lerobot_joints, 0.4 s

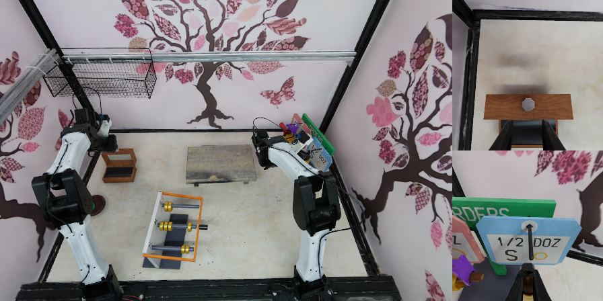R joints 15 113 92 -64 73 82, 411 -365 209, 26 -92 -29, -96 -29 4, 11. L joints 14 123 113 -49 7 11, 527 414 148, 52 1 -85, 1 -100 -1, 31. Camera -124 -51 889, 64 -2 -77, -2 -100 0
{"right_j1.pos": 15.3, "right_j2.pos": 112.6, "right_j3.pos": 91.7, "right_j4.pos": -63.5, "right_j5.pos": 73.2, "right_j6.pos": 81.8, "right_grip.pos": 12, "left_j1.pos": 13.6, "left_j2.pos": 122.8, "left_j3.pos": 112.5, "left_j4.pos": -48.7, "left_j5.pos": 6.9, "left_j6.pos": 11.4, "left_grip.pos": 33}

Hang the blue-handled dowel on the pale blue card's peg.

{"right_j1.pos": 15.2, "right_j2.pos": 111.1, "right_j3.pos": 91.7, "right_j4.pos": -63.4, "right_j5.pos": 72.5, "right_j6.pos": 81.8, "right_grip.pos": 0, "left_j1.pos": 13.6, "left_j2.pos": 122.8, "left_j3.pos": 112.5, "left_j4.pos": -48.7, "left_j5.pos": 6.9, "left_j6.pos": 11.4, "left_grip.pos": 32}
